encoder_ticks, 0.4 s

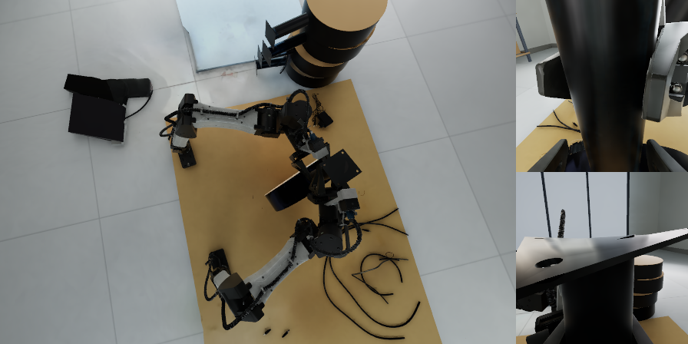R joints 15 114 96 46 -58 27, 468 -33 417, 23 94 25, 97 -23 -3, 40. L joints -23 119 110 4 57 8, 468 -37 352, 19 -98 -5, -98 -18 -5, 65. Camera 266 -46 894, 5 13 -99, 94 -34 0
2224,3350,3143,2576,1393,2350,40,1790,3405,3296,2092,2691,2134,65

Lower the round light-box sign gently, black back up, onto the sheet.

2224,3354,3145,2590,1376,2355,0,1829,3358,3224,2101,2744,2108,66
